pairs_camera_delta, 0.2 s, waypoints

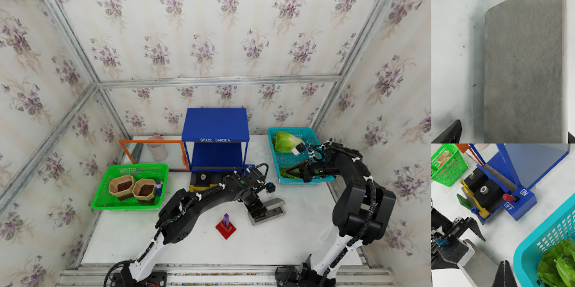R 320 123 801, -76 19 62, 57 -27 78, 0. L 191 290 831, 51 62 59, 31 51 -80, 87. Camera 860, -3 -66 -75

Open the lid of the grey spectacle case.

R: position x=+0 y=+0 z=+0 rotation rx=+0.0 ry=+0.2 rz=+0.1 | L: position x=+2 y=-21 z=-11 rotation rx=+8.7 ry=-0.3 rz=-0.6 grip=+1
